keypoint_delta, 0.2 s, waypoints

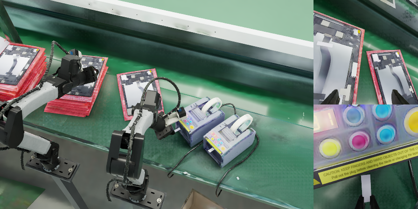R 47 1113 665, 56 82 14, 31 -5 -95, 9. L -303 1018 903, 27 59 76, 93 -37 -4, 65. Camera 1203, -1 81 59, 100 1 0

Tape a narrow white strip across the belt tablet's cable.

R497501495490507496487508505 L500500500504498500496502500
